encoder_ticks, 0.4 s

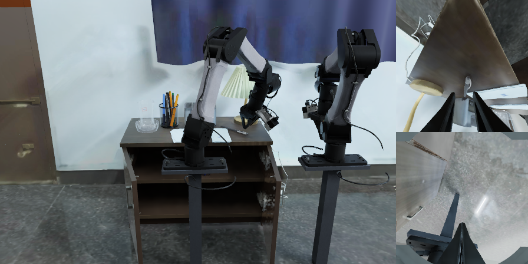R joints -8 65 34 -59 0 -27, 148 -246 224, -1 1 -100, 33 -94 -1, 0. L joints -46 112 75 -46 -21 88, 310 1 219, 35 18 -92, -71 70 -13, 34. Camera -1026 257 691, 94 -4 -35, -4 -100 -1
1955,2790,2434,1382,2051,1735,0,1524,3322,2906,1524,1808,3048,34

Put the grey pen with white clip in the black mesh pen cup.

1955,2789,2434,1382,2051,1735,0,1545,3299,2850,1579,1809,3088,39
